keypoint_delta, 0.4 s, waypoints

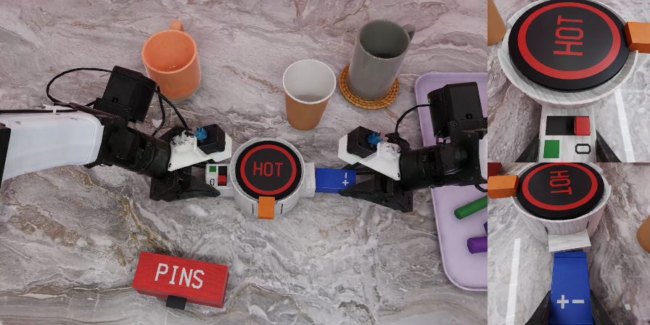R 147 692 311, -77 63 12, 16 0 99, 34. L -68 699 321, 74 67 -2, -1 -2 -100, 44. Camera 723, -2 89 45, 100 2 0

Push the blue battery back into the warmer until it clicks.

R496514510488475518473474452 L499500501500501545499499457
